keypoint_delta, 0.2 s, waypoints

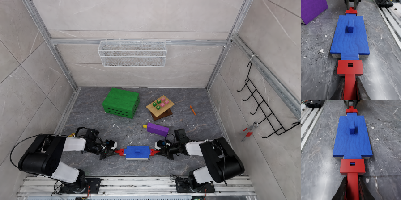R 54 852 310, -85 52 1, 1 0 100, 16. L -191 855 310, 87 50 0, 1 -1 -100, 16. Camera 877, 1 76 65, 100 -1 0

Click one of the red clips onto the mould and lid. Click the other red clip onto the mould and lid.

R499501500499497508498496491 L501498501500502518500501486
